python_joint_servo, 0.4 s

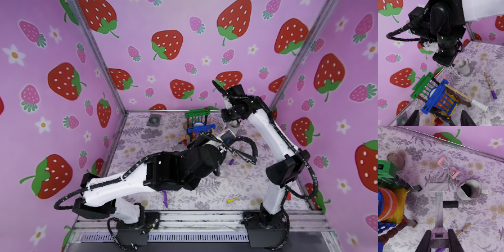R joints 24 107 120 -69 9 4, 436 -143 292, 58 8 -81, 26 -96 9, 18. L joints -82 82 101 -46 -52 12, 182 -25 444, 85 -44 -29, -53 -67 -53, 43. Camera -124 55 882, 64 0 -77, 0 -100 -1
right.servo_j([0.413, 1.876, 2.102, -1.196, 0.152, 0.069])
right.gripper.move(0.018)
left.servo_j([-1.430, 1.433, 1.767, -0.810, -0.910, 0.207])
left.gripper.move(0.043)

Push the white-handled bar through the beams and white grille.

right.servo_j([0.473, 2.006, 2.206, -1.280, 0.142, 0.259])
right.gripper.move(0.000)
left.servo_j([-1.544, 1.453, 1.487, -0.335, -1.076, 0.575])
left.gripper.move(0.044)
